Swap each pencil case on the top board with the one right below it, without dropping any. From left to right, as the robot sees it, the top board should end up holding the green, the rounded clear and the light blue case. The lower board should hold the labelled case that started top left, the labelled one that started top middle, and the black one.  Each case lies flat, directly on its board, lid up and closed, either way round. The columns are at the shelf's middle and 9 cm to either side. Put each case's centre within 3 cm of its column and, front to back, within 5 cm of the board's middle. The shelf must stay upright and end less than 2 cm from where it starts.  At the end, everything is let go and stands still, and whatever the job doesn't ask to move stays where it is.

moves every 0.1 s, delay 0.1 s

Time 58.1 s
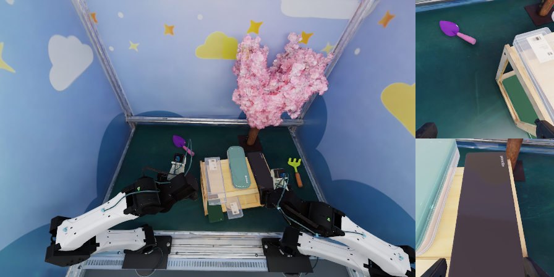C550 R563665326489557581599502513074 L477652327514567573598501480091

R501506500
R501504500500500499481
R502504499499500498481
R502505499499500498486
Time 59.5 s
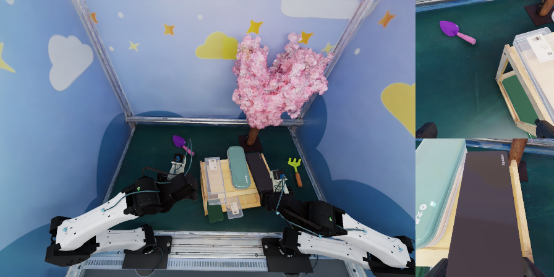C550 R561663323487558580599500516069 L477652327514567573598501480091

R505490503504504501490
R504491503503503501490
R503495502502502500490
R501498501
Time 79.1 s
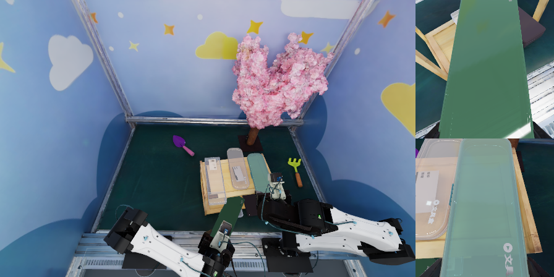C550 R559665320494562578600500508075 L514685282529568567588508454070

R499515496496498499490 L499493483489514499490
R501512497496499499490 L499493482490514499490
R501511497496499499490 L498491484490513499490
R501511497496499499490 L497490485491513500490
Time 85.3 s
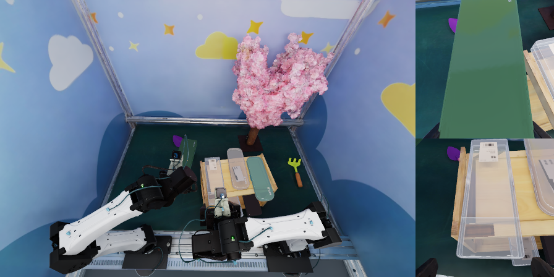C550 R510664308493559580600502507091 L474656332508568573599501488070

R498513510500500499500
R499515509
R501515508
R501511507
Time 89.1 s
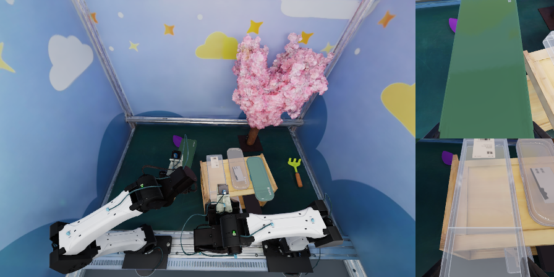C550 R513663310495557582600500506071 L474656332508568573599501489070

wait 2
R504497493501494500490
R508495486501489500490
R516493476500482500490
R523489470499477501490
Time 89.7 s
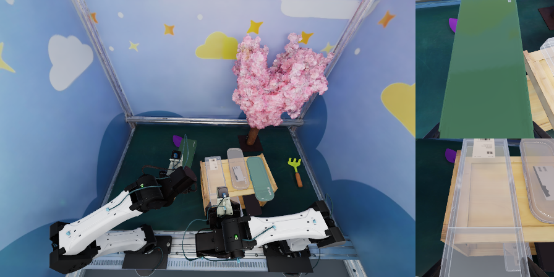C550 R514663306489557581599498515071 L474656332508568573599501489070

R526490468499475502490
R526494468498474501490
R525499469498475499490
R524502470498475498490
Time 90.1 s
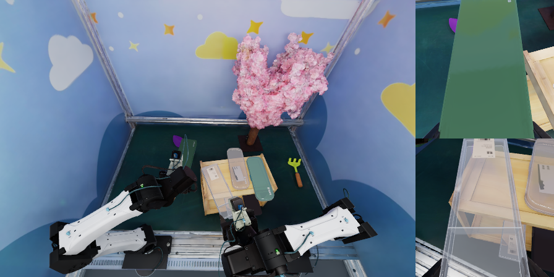C550 R523659295466556575591500541071 L474656332508568573599501489070

R524504470498475498490 L499500500
R525505471498475498490 L499500500500499499490
R523505472498475498490 L506499499501496499490
R522505473498475499490 L514498498501492499490
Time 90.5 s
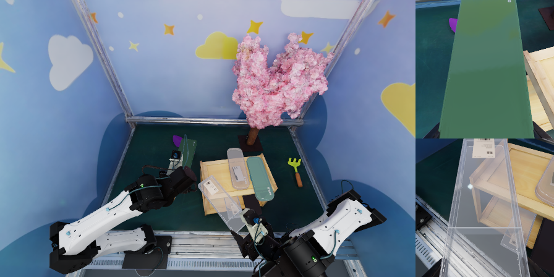C550 R530658284443556561574502567071 L474655332506567574600500491070

R519509475497477499490 L527498497501491499490
R517512476495479499490 L536500495501490498490
R513512482495484499490 L529503496501491498490
R513520485493489497490 L527504494501490498490
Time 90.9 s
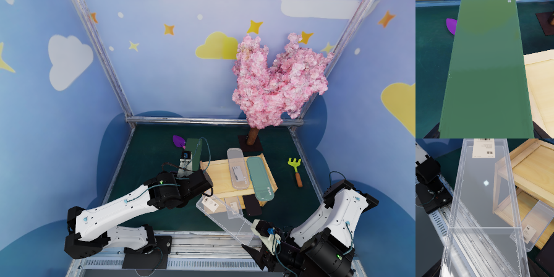C550 R535659277431555547558504581071 L488656331503567574600500496070

R514528488491493495490 L527501493502490497490
R516535489490495493490 L534502493503490498490
R512527491490497495490 L522505494502493500490
R513529495490501494490 L520508494502493501490
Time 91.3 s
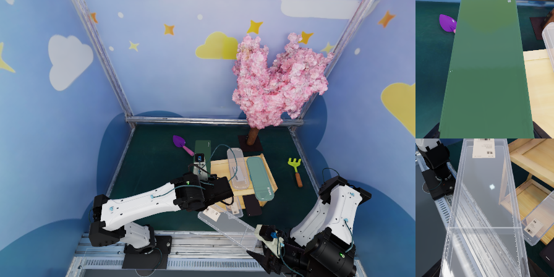C550 R539666275430559541554505584071 L499657329501566575600495503070

R515534499491505493490 L521508493502493500490
R519542502492507491490 L531508492503493500490
R517534502493506492490 L523510493502495502490
R517533508493511494490 L518515493501495503490
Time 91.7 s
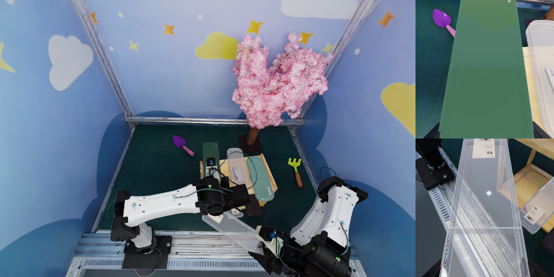C550 R542675276436564542559505581071 L511660327499566575599492509070

R517535514494516495490 L514518493501495504490
R513534514495516497490 L510515496500497506490
R508528512495515499490 L505514498499500508490
R501521509496515501490 L496510499499501510490
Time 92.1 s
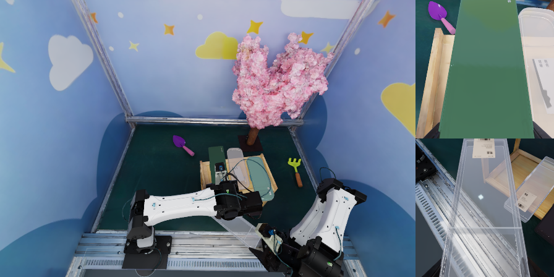C550 R545682280442565549568506573071 L516664326496566575599493512070

R496520508497515501490 L492508499499501511490
R491519509500514501490 L495512498498501508490
R487518510502513501490 L498516497497502506490
R484517510502512502490 L497517497497502505490
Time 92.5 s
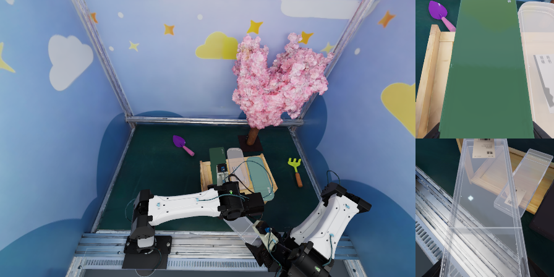C550 R543687283451565558579505562071 L516665327495566575599494512070

R481516510503512503490 L496518497497502506490
R479516511503511503490 L493514497497501507490
R477515512503511504490 L491510497497501507490
R476515513503511504490 L491509497497501507490
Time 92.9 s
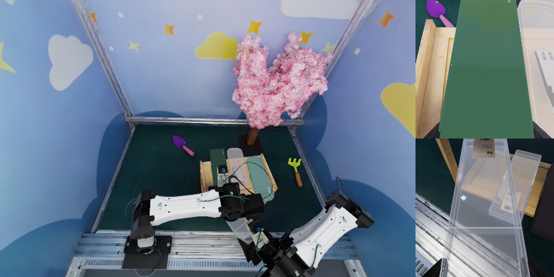C550 R538692287460562568587502549071 L517667327495566575599494512070

R475515512503511504490 L491509497497501507490
R475515513503512504490 L491509497497501508514
R473514513502512505490 L491508497497501508509
R471512513501512506490 L490508497497501508506
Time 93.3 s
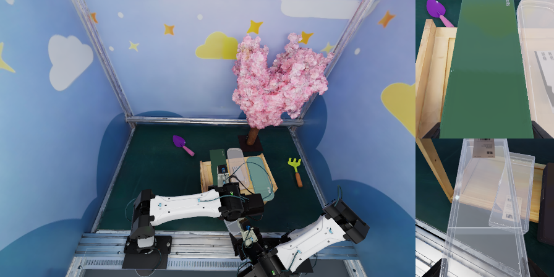C550 R532698292471558576593499537071 L516667327495566575599494512080

R469511512501512508490 L491508497497501507500
R469512512501511507490 L491503496498500506500
R471513513501510506490 L492497495498500503500
R472515515500510505490 L497488493499499497500
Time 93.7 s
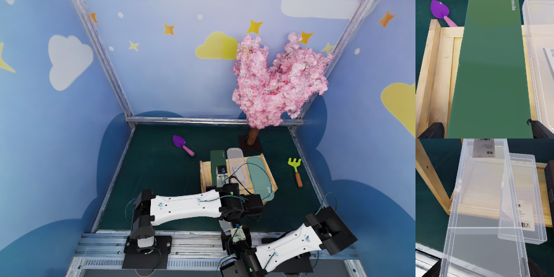C550 R524703297479555581597500525071 L514668326491566575599500512079

R473516515500509504490 L502481491501499491500
R475518514500508502490 L503477491500502489500
R478520513499506500490 L501477492500504490500
R482517513498504500490 L497477492499507492500
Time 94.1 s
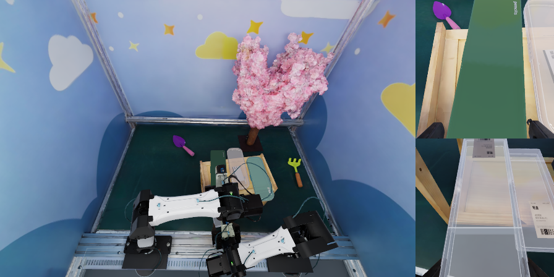C550 R516710302488555583599500515071 L513664326494566575599496511079

R485514513497503501490 L495479491499509493500
R490510511497502501490 L491482490498512496500
R492509510496500500490 L487484489497514498500
R495510506495499500490 L484486489497515500500
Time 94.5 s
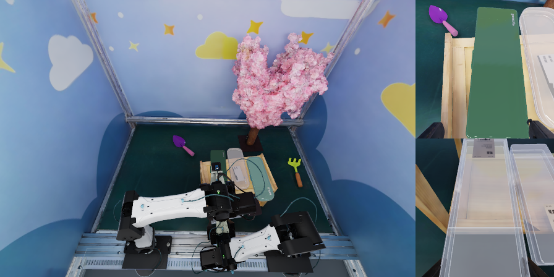C550 R514712306490555583599500512071 L509659324501567575600495503079

R497512503494499500490 L484487490498515501500
R500512500494499499490 L491491492498512500500
R503513498494500498490 L493493493498511501500
R504513499494500498490 L494495494498510501500
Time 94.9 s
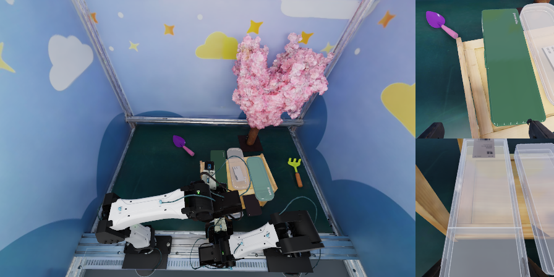C550 R512713307489556582599502513071 L503656322507568573600499491079

R505514499494500497490 L493495494498510501500
R505513499494500498490 L496494495499508498500
R506512500495500497490 L497494496499507497500
R507510500496500497490 L498495497499506498500
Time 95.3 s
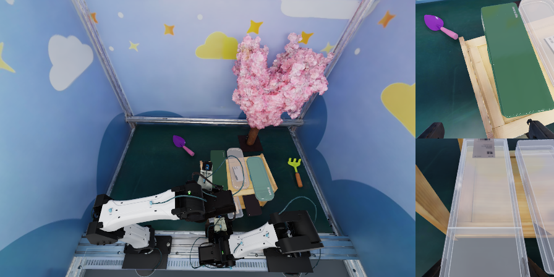C550 R512714307489557581599502513071 L499656321510569572599503483078

R507509501497501497490 L497495497499505498500
R507508501497501497490 L497495497499505498500
R507508501497501497490 L498496497499504497500
R507508501497501497490 L499495498499501496500
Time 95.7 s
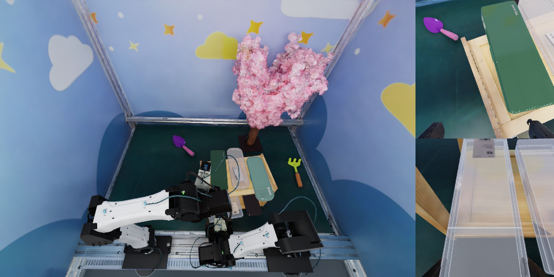C550 R512714307489557581599501512071 L497655321511569572598506479078

R507508501497501497490 L501495499500499495500
R507508501497501497490 L502496500500499495500
R507508500497500498490 L502496500500499494500
R505506499498500498490 L502496500500499494500
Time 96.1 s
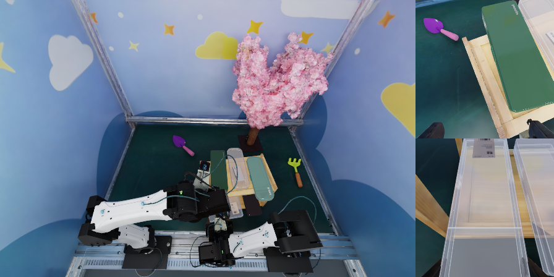C550 R513715307490558581599500512071 L497655321511569572598506479078

R502504499 L502496499500499495500
L502495499500499495500
R498500499 L502495499500499495500
R498499500 L502495499500500495500
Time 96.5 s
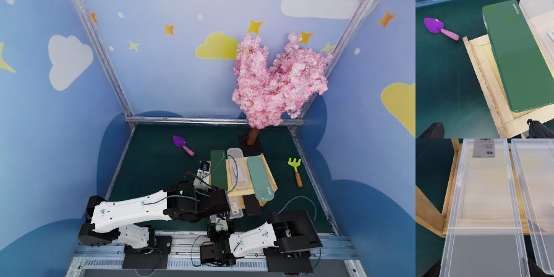C550 R514716307491559580599499512071 L496655321511569572598505480078

L503495499500500495500
L503497499500500496500
L503499500
L503500500
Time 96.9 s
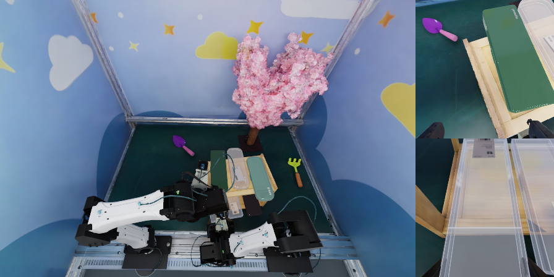C550 R514716307491559580599499512071 L497654321514568572598501480078

R498499500 L502501499
hold
hold
hold
R499499500500500500514
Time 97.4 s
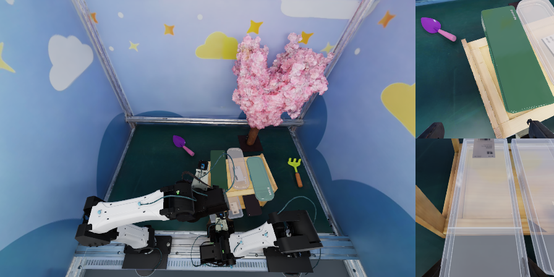C550 R514716307491559580599499512071 L497654321514568572598501480078

R499499500500500500510
R500499500500500500508
hold
R504497497
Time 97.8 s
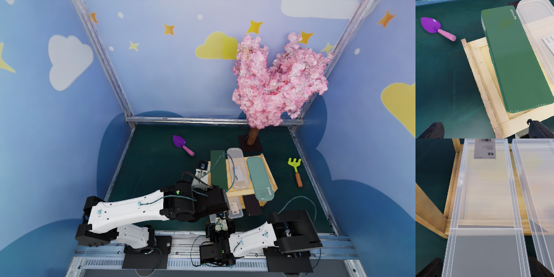C550 R514716307491559580599499511082 L497654321514568572598501480078

R506495494500502499500
R507492489
R506488484
R510488479498498498500
R515489479497496497500
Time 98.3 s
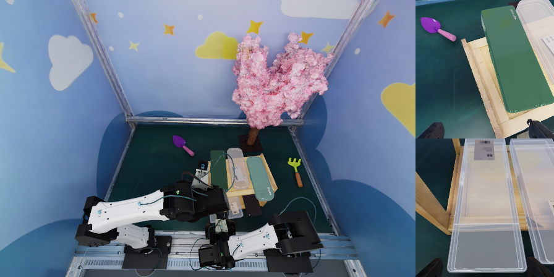C550 R514713303491559580599499511082 L497654321514568572598501480078

R517490483496495496500
R521485484494492498500
R526482483493488499500
R523488487495490498500
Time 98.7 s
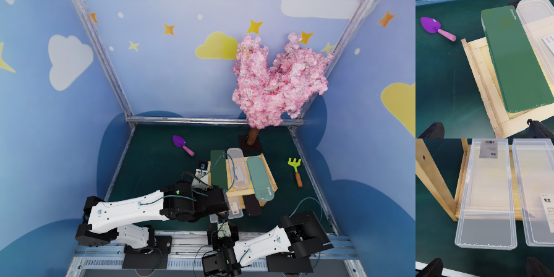C550 R517708299485562577598501519082 L497654321514568572598501480078

R515495491496493497500
R509504496498497495500
R509507497498498495500
R509506498499498495500
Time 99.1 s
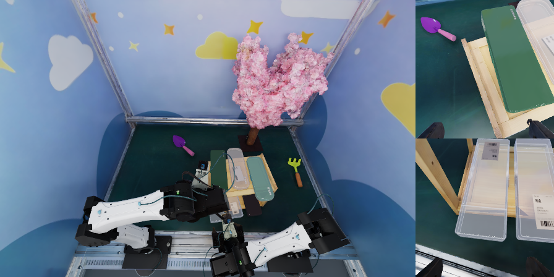C550 R519705297480563575597503523082 L497654321514568572598501480078

R509506498499498496500
R508505498499499497500
R505502498
R501499499
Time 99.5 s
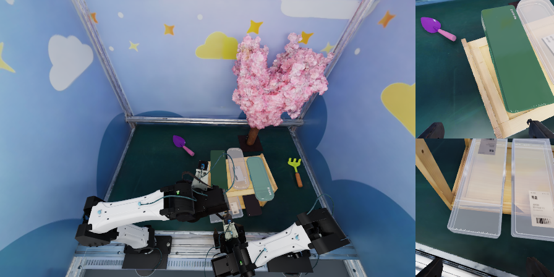C550 R521707296482564574597499525082 L497654321514568572598501480078

hold
hold
hold
hold
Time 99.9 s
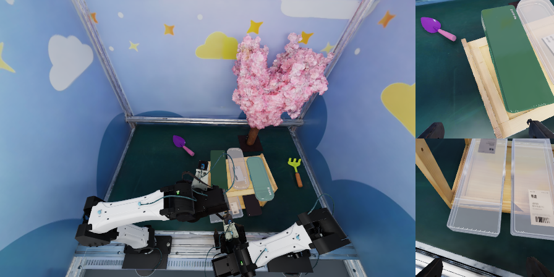C550 R521707296481565574597500525082 L497654321514568572598501480078

hold
hold
hold
hold
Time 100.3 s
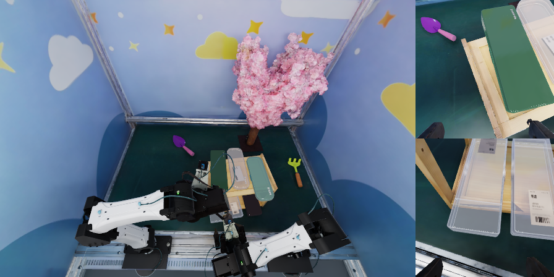C550 R521707296481565574597500525082 L497654321514568572598501480078

hold
hold
hold
hold
